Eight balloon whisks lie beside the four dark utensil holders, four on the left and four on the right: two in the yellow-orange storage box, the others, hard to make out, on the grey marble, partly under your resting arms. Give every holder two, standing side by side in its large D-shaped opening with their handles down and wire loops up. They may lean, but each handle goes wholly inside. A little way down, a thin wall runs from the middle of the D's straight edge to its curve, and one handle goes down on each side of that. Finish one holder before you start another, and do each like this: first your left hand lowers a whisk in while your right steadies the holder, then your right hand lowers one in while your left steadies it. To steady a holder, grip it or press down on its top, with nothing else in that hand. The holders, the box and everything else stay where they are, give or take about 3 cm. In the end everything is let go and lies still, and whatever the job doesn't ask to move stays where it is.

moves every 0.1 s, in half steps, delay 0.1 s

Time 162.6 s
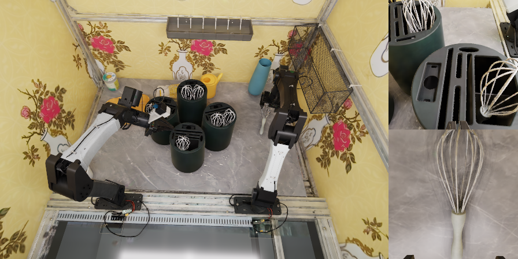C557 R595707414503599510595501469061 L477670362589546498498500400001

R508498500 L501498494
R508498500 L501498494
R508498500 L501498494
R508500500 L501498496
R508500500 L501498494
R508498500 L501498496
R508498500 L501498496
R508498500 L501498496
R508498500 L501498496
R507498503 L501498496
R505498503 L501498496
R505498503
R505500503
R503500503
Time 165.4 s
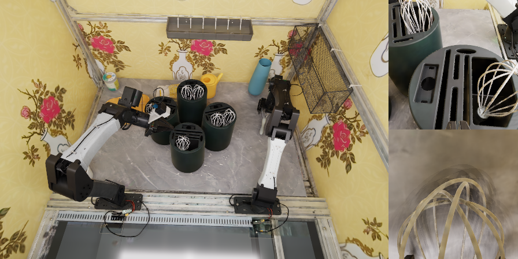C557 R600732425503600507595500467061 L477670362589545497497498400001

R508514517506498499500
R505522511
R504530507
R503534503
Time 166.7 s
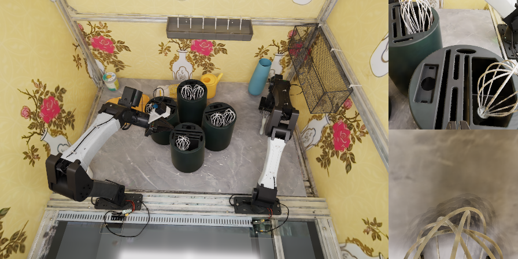C557 R601733428504599510595500467046 L477670362589545497497498400001

R500422502507498496490
R500428498507498496490
R492404492516494497490
R485384487524492497490
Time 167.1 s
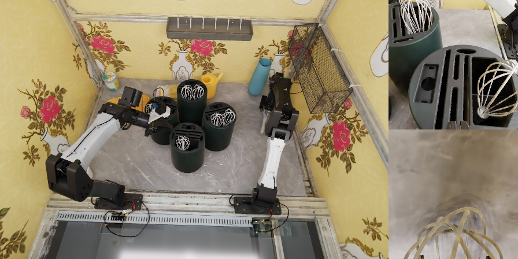C557 R601730427504600509595500467046 L477670362589545497497498400001

R482380485526490496490
R476380491533488499490
R471394490535486500490
R465410479531484501490
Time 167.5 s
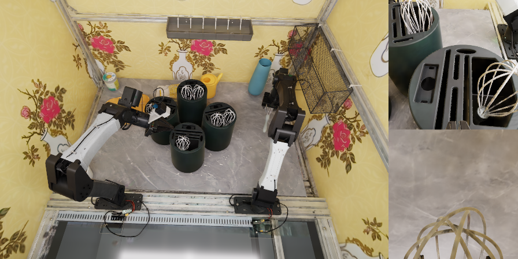C557 R599715421505599516595500469046 L477670362589545497497498400001

R458408478533482503490 L502502500
R455404481538480504490 L504506499
R448402479538478504490 L506508501
R459420493533480503490 L504508501
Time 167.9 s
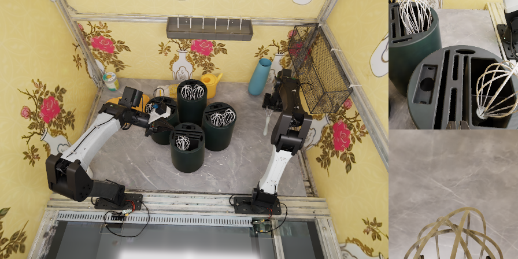C557 R595706413502597525596505474046 L478670361589545496497498400001

R457422491533480503490 L505512503
R453428484534478505490 L505514503
R444424467534476505490 L505516503
R453424480532478505490 L503514503
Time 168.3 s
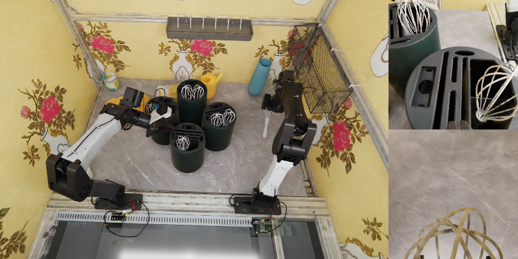C557 R589698407498594535598509481046 L479670361589545496496498400001

R451418484536478504490 L503514505
R449422481536476506490 L503514505
R441426464534474507490 L503516505
R450432476532478505490 L503516503
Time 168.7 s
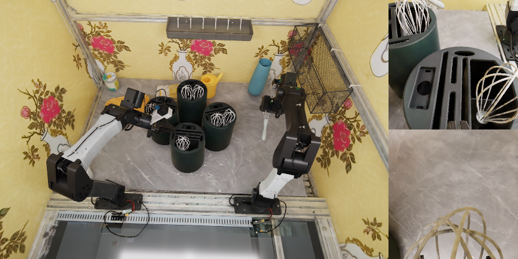C557 R583690401493589545599513490046 L480671361589545495496497400001

R448428477534476505490 L501514506
R445428475536476506490 L501514506
R438426462537474508490 L501516506
R449432474534476507490 L501516506
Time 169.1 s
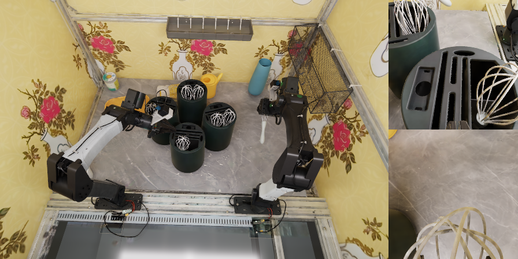C557 R577682394486584553599517499046 L480672361589544495496497400001

R447428475536476506490 L501516506
R443430474534474507490 L499516506
R435428463536472506490 L499520506
R445432473532476505490 L499518506
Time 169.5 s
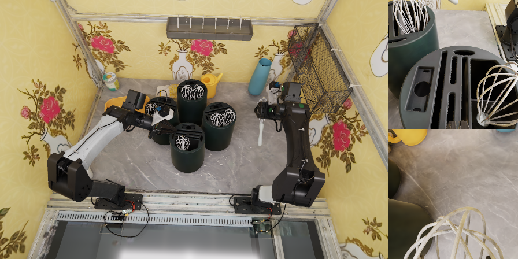C557 R571675388479577561598520509046 L480673361590544495496497400001

R444432469534476507490 L499516506503496503500
R442432468534476507490 L499516506503496503500
R434430459537474508490 L499518506503496503500
R445432471532476507490 L497516507505496503500
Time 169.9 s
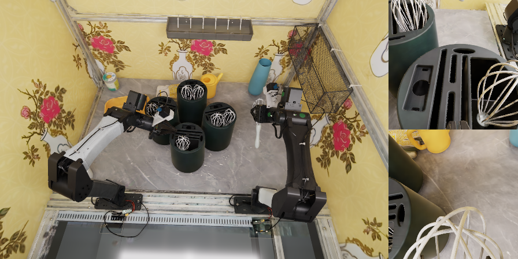C557 R565669382473570566596521517046 L481674361590544495496497400001

R445430473535478509490 L497516507505496503500
R441432472535478509490 L497516507505496503500
R430426462537476510490 L497516507505496503500
R442430470533480509490 L497514507505496503500
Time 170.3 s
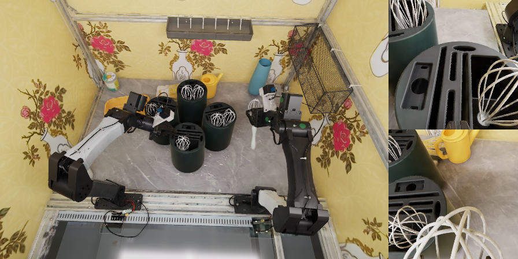C557 R556661375464560571593521530046 L481675361590544495496496400001

R443428474535482511490 L497514507505496503500
R439432475533482511490 L497514507505496503500
R430426468538480512490 L497516507505498505500
R448430477533486509490 L497514505505498505500
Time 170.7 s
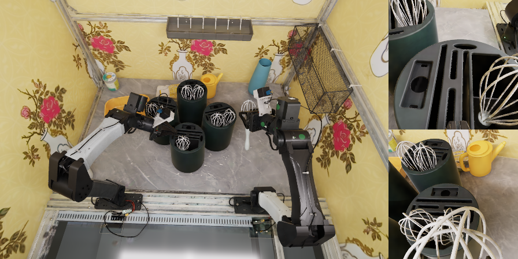C557 R546654369454550573589520542046 L481676361590544495496496400001

R451428480535488511490 L497516505505498505500
R447428481535490511490 L495518507505496505500
R435424475538486512490 L495520507505496505500
R453430482536492513490 L495520507505496503500
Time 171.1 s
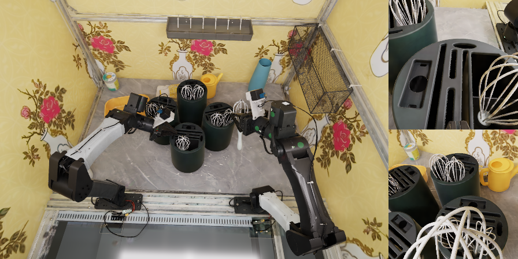C557 R536647364445541573583518552046 L481677360590544494496496400001

R456428485536496515490 L495518507505496503500
R448428485536496515490 L497516507507496503500
R434422478538492516490 L495518507505496505500
R454426486534496517490 L495518507503496505500
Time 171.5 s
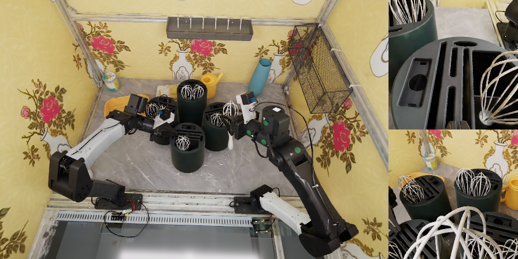C557 R526642359438532571578514562046 L481678361590543495496497400001

R457426491535500519490 L495522505503496505500
R450426488535500521490 L495524507503496505500
R433424482538496522490 L495526505501496506500
R453434490531500520490 L495526505501496506500
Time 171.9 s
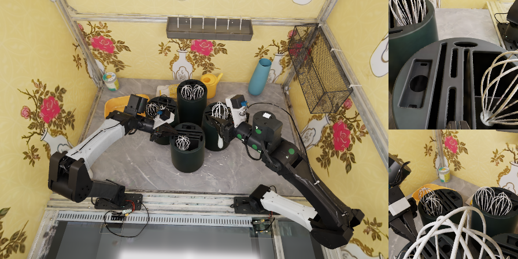C557 R515637355432521570573509568046 L481678361590543495496498400001

R456434495531504522490 L495530505500496508500
R452438496531502522490 L493532504500496508500
R444444490531498522490 L493534504500496508500
R465442491527500521490 L493534504498496509500
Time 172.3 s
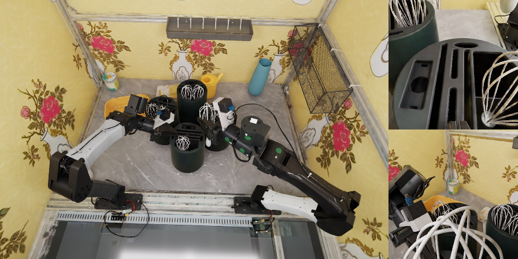C557 R505635353429513569570505572046 L481678361591542495495499400001

R476442493525502521490 L493538504498496509500
R478444495523502522490 L493540504498494511500
R476454493521500520490 L493540504496494511500
R476462493520498518490 L491542504496494511500
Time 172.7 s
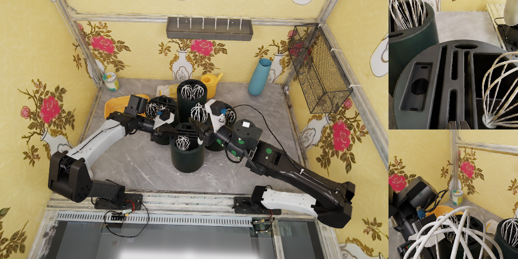C557 R499633352427506568569503573046 L482678361591541495495500400001

R484462493518498517490 L490542502496494511500
R494464493516500517490 L490542502496494511500
R501468494514500515490 L490542502495494513500
R503476493511500514490 L488542503493494514500
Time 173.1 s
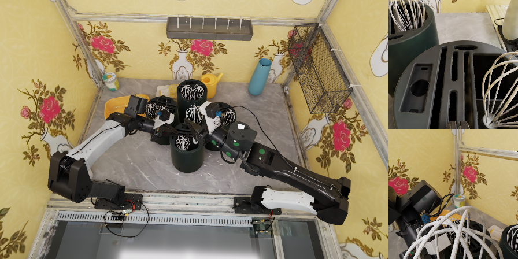C557 R495634352427502568568501573046 L482678361592540495494502400001

R505480493511500514490 L488542503493492514500
R507476492511500514490 L488542503493492514500
R508468492511500514490 L488542503493492514500
R508458490512500516490 L488542503493494514500
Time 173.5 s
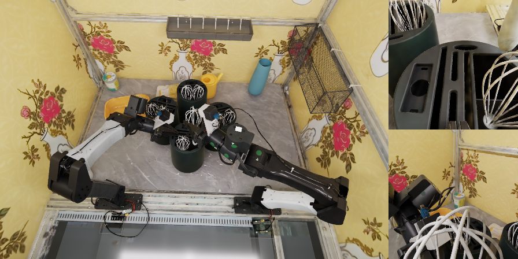C557 R495637352427503568568501573046 L482678361592540495494502400001

R510454490512500516490 L488542503493494514500
R510456490512498516490 L488542503493492514500
R510458492511498514490 L488542503493492514500
R510458492511498514490 L488542503493492514500
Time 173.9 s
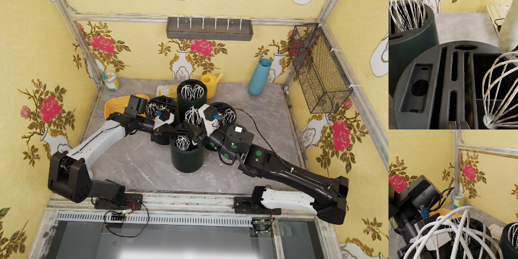C557 R495637352427502568568501573046 L482678361592540495494502400001

R508460490509498514490 L488542503493494514500
R508460490509498514490 L488542503493494514500
R508460490509498514490 L488542503493492514500
R508460492509498514490 L488542503493492514500
R508460492509498514490 L490542502493494514500
R508460492509498514490 L488542503493494514500
R508460490509498514490 L488542503493494514500
R508460490509498514490 L488542503493492514500
R508462492509498512490 L488542503493492514500
R507468492508498510490 L488542503493492514500
R505470493508498510490 L488542503493494514500
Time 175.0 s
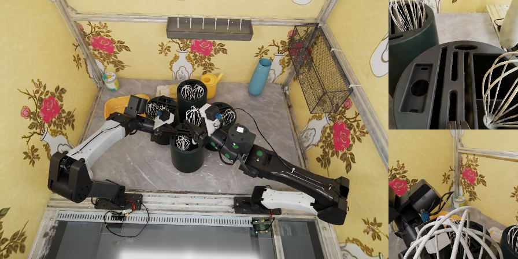C557 R495635352427500568568501573046 L482678361592540495494502400001

R505470493508500510490 L488542503493494514500
R505470495508500510490 L490542502493494514500
R505472495508498510490 L490542502493494514500
R505474495508498508490 L490542502493492514500
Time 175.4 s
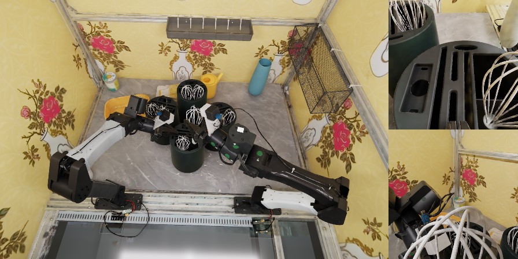C557 R495635352427500568568501573046 L482678361592540495494502400001

R505474495506498509490 L490542502493494514500
R505476493506498509490 L490542502493494514500
R505476493506500509490 L490540502493494514500
R505476493506500509490 L490540502493494514500
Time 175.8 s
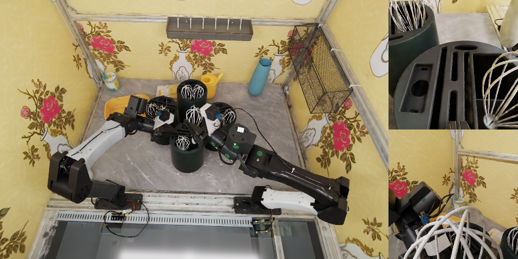C557 R495635352427499568568501573046 L482678361592540496494502400001

R507476496506500509490 L490542502491494514500
R508476500506498509490 L490540502491494514500
R508484500506498509490 L490540502493494514500
R505490497506498509490 L490540502493494514500
R503506495506498509490 L490542502491494514500
R503518495506498509490 L490540502491494514500
R503526493506498511490 L490540502493494514500
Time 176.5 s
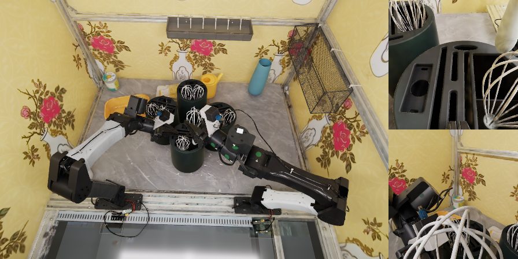C557 R495638352427500569569501573046 L482678361592540496494502400001

R503528493509498512490 L490540502493494514500
R503532493509498514490 L490540502493494514500
R503536493509498514490 L490540502491494514500
R502540491510498516490 L490540502491494514500
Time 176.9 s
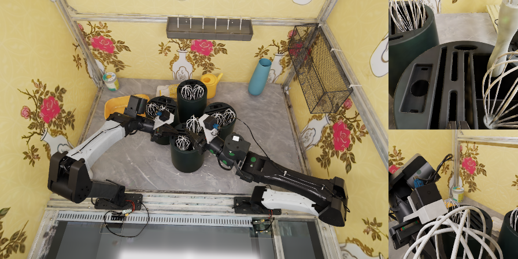C557 R495651352427503568569500573046 L482678361592540496494502400001

R502540491510498516490 L490540502491494514500
R503524493510498518490 L490540502493494514500
R500524492512498518490 L490542502491494514500
R498528492512498518490 L490540502491494514500
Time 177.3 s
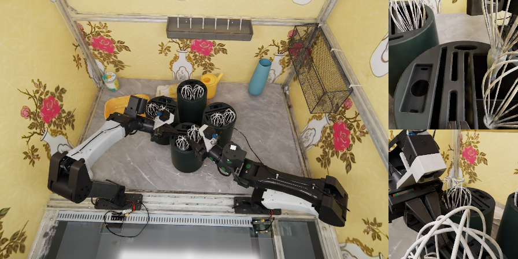C557 R496664352427503568569500573046 L482678361592540496494502400001

R498520492510498516490 L490540502493494514500
R498532492506498509490 L490540502491494514500
R498548492 L490542502491494514500
R498552492 L490542502491494514500
